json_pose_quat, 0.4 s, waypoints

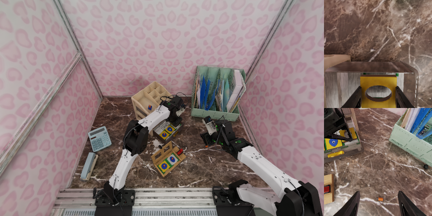R 301 -198 152, 67 23 -71, 41 -91 9, 63. L 430 -28 78, 24 -23 -94, -68 -73 0, 49. Camera -117 55 887, 64 1 -77, 0 -100 -1
{"right": {"position": [0.301, -0.198, 0.152], "rotation": [0.040, -0.899, -0.213, -0.381], "gripper": 0.063}, "left": {"position": [0.430, -0.028, 0.078], "rotation": [0.063, 0.917, -0.361, 0.157], "gripper": 0.049}}

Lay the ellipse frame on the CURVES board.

{"right": {"gripper": 0.064}, "left": {"position": [0.427, -0.030, 0.069], "rotation": [0.062, 0.916, -0.365, 0.154], "gripper": 0.038}}
